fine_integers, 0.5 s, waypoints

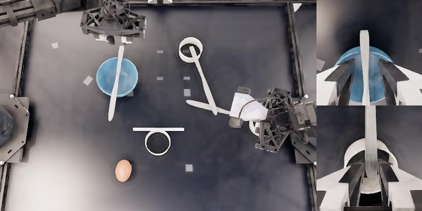R 20 -278 48, 18 2 -98, 95 -26 16, 14. L 220 106 120, 0 -2 -100, -11 -99 2, 26. Camera -156 -9 810, 28 1 -96, 0 -100 -1
2037,-27835,4757,24127,18478,2281,1363,22045,10558,11975,31179,-1791,38,2592

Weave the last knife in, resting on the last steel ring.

2030,-27846,4730,24107,18478,2268,0,22343,10808,11407,31318,-1680,-11,2706
